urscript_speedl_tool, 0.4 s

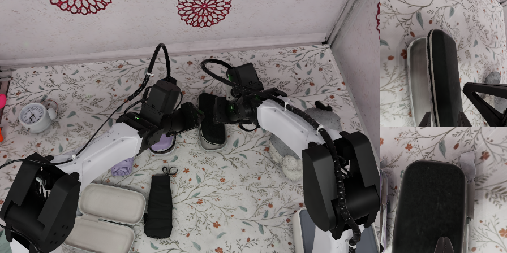R 78 755 451, -32 86 40, 95 31 10, 0. L 9 739 431, 58 66 48, 76 -65 -2, 28. Camera 833, -1 88 48, 100 1 0

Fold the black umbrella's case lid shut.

speedl(in_tool([-0.017, 0.005, 0.037, 0.00, 0.00, 0.01]), a=5) # right
rq_move(255) # right
speedl(in_tool([0.001, -0.001, 0.001, 0.00, 0.00, 0.01]), a=5) # left
rq_move(178) # left
